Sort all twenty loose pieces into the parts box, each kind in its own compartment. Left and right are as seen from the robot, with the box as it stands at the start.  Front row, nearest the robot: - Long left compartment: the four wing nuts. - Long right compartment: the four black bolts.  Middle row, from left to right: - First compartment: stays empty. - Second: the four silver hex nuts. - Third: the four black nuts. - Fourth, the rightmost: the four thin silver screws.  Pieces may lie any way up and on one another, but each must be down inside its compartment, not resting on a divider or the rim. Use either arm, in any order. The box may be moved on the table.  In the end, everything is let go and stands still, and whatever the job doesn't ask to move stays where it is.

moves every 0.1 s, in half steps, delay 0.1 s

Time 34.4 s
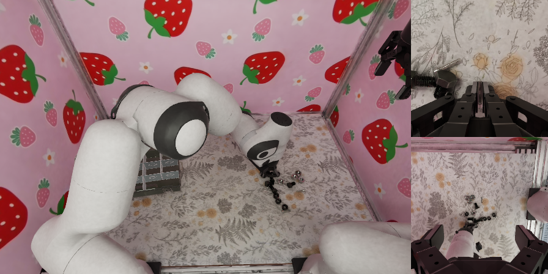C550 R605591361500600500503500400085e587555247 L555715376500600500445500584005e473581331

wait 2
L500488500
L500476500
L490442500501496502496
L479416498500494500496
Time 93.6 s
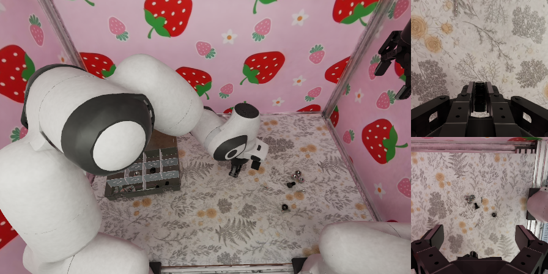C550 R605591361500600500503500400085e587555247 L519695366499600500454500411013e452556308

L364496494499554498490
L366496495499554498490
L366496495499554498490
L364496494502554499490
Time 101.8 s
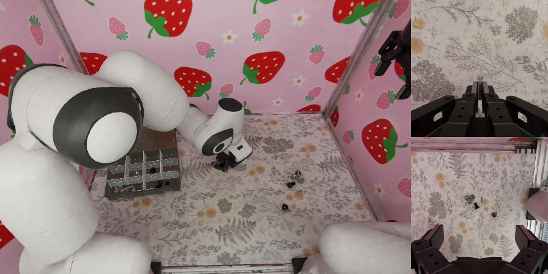C550 R605591361500600500503500400085e587555247 L509695373499600500420499441005e448556310

L377496519502532499496
L379498518500530500496
L377500519500530500496
L378498521500530500496
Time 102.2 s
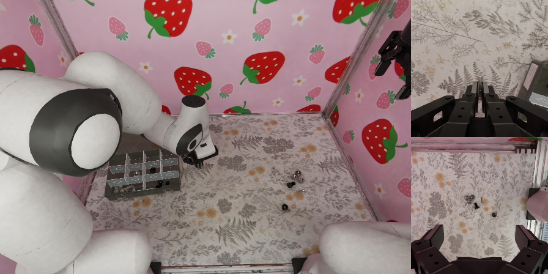C550 R605591361500600500503500400085e587555247 L483695377499600500408499461005e442553303

L378498521502530499496
L399506515500526497496
L417514512499520498496
L453532507500514500496
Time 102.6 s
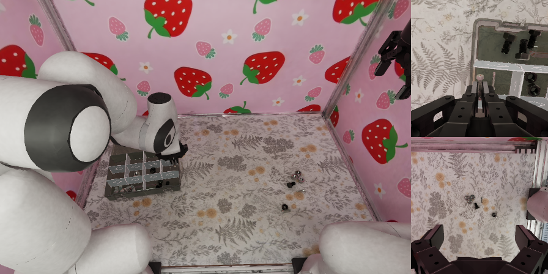C550 R605591361500600500503500400085e587555247 L460696381500600500402500480005e438552302

L476546505500508500496
L494556502
L497554502
L498536504
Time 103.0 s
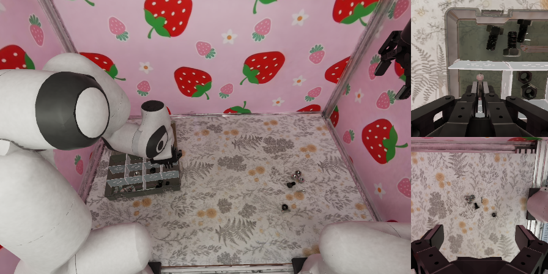C550 R605591361500600500503500400085e587555247 L455705382500600499401500485005e434555311

L503522500
L498504501503500500514
L498498501501500502507
L499498498501500502507
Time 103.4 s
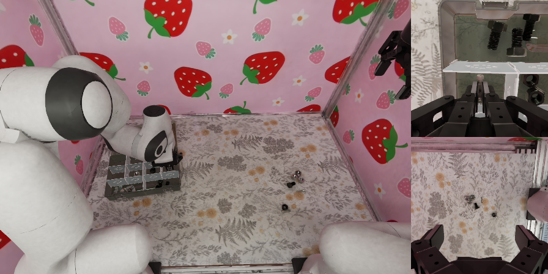C550 R605591361500600500503500400085e587555247 L455709382500600500401500485010e433557316

hold
hold
hold
hold
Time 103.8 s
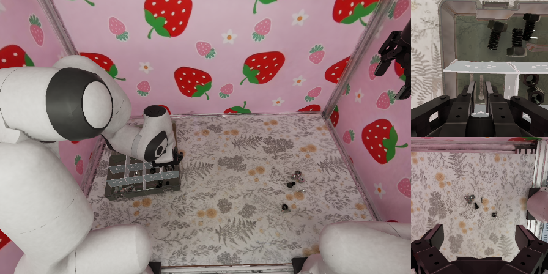C550 R605591361500600500503500400085e587555247 L455709382500600500401500485012e433557316

hold
hold
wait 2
L500488500
L500476500
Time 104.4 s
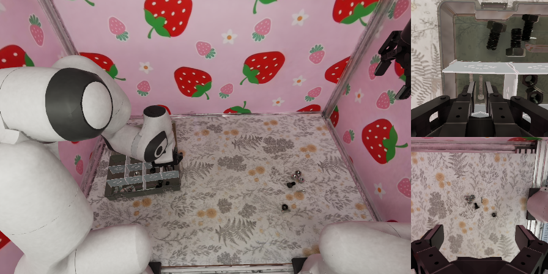C550 R605591361500600500503500400085e587555247 L455709382500600500401500485012e433557314

L503448498
L506430495
L531438492499510498521
L554460489499516498521
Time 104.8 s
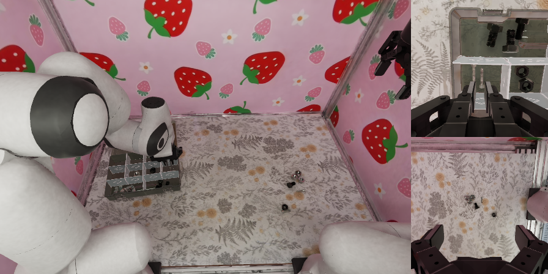C550 R605591361500600500503500400085e587555247 L456698382499600501401499487013e436553305

L591490485498524497519
L610498483497530500510
L624500483497532500500
L624502485500532500500
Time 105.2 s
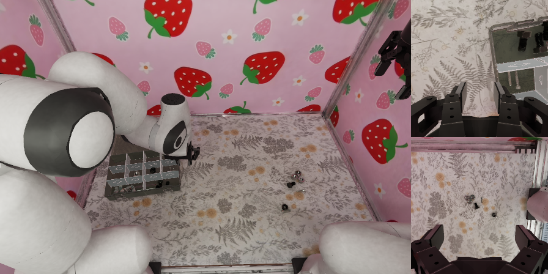C550 R605591361500600500503500400085e587555247 L476695379500600500400500507034e441552302

L622502486500532500500
L622502484500532500500
L625502484497534500500
L622502486498534501500
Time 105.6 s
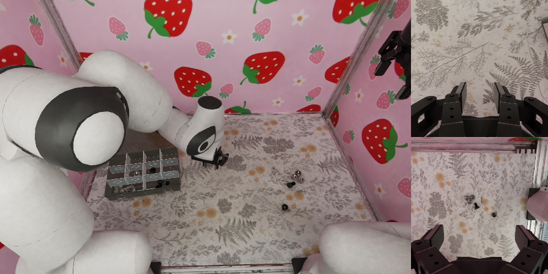C550 R605591361500600500503500400085e587555247 L502695374500600501405500532034e445555308

L620502488498532501500
L624502485500532500500
L622502484498532501500
L624502485498532501500
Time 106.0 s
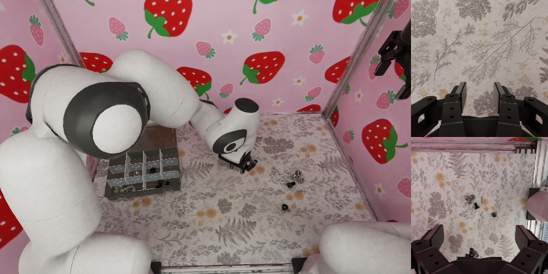C550 R605591361500600500503500400085e587555247 L528695370500600501417500556034e451561317

L625502487498534501500
L625502487500534500500
L622512486498534501500
L623518488498534501500
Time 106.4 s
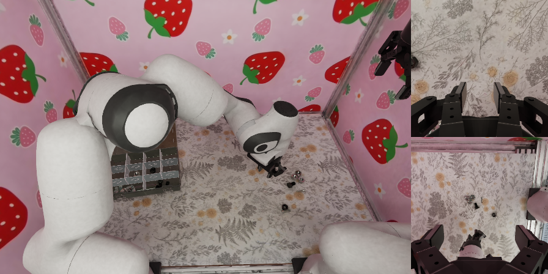C550 R605591361500600500503500400085e587555247 L554695366501600501434500575034e462570326

L613528491498528501500
L600530493500526500500
L565522497500518500500
L540512500498510501500
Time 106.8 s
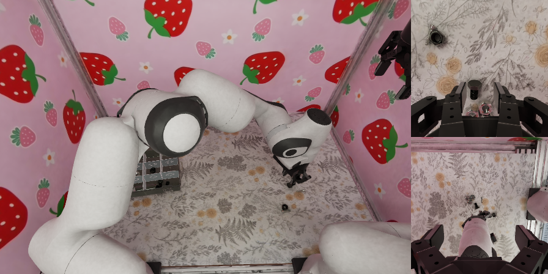C550 R605591361500600500503500400085e587555247 L576700363501600500452500588034e474583331

L512504506
L504502505
L500502500
hold
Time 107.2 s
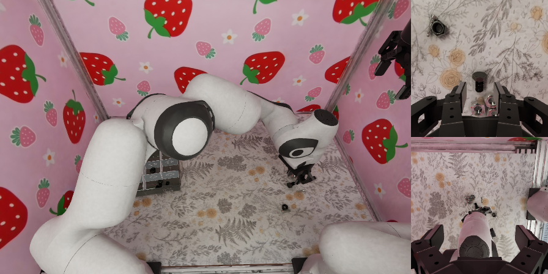C550 R605591361500600500503500400085e587555247 L579701363500600500454500589034e477587332

hold
L502516499500502500500
L502532499500504500500
L503550500500504500500
L502554503500504500500
L504544505
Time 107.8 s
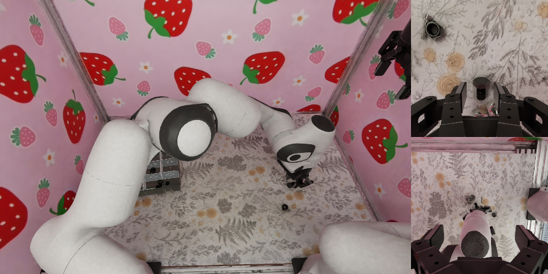C550 R605591361500600500503500400085e587555247 L579708363500600499457500590034e478590333

L502532503
L502516503
L502508503
L502502503502500499466
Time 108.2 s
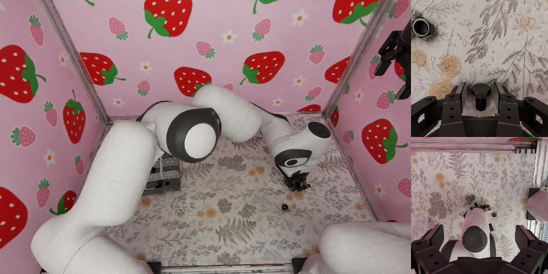C550 R605591361500600500503500400085e587555247 L579714363500600499458500591034e480593335

L501502502502500499466
L500502500502500499469
L500502500500498500476
L498502501500498500476
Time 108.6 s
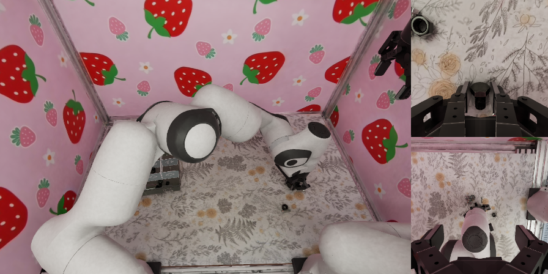C550 R605591361500600500503500400085e587555247 L580714363500600500458500591024e480593335

L498502501500500500476
L498488501
L498476501
L490442500500498500490
L480416497500496500490
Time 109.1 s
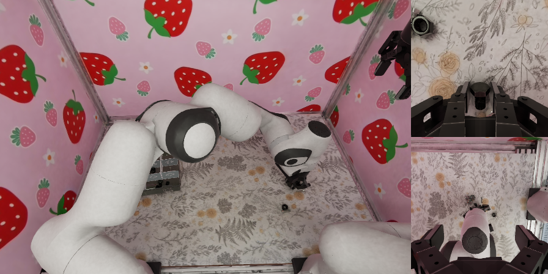C550 R605591361500600500503500400085e587555247 L580712364501600500457500590024e479591334

L446410498500488500490
L420424497498480501490
L386458495497474500490
L375478496499470498490
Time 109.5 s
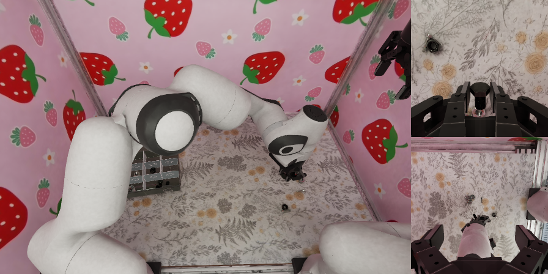C550 R605591361500600500503500400085e587555247 L567696364500600500447499585024e469577329

L365494493499468498490
L368494493500468500490
L371494494502468499490
L371494494502468499490
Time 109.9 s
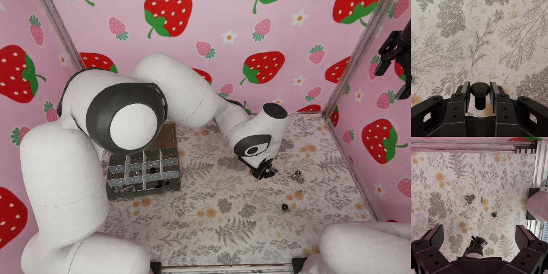C550 R605591361500600500503500400085e587555247 L539695364499600500428499570024e455563320

L371496494500468497490
L370496497499468498490
L372494495500468500490
L372496495500468500490
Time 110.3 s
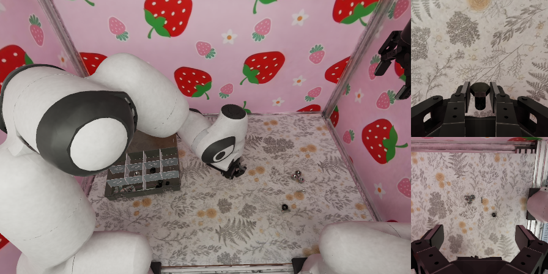C550 R605591361500600500503500400085e587555247 L511694364500600500413500549024e447554306

L373496497502470499490
L372498498502470499490
L370498499500468500490
L372498498500468500490
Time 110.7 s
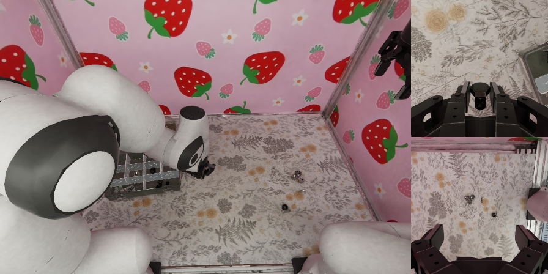C550 R605591361500600500503500400085e587555247 L483694364500600500403499526024e445550291

L374498499500470500490
L372498498502470499490
L393504500502474499490
L413510500500480500490
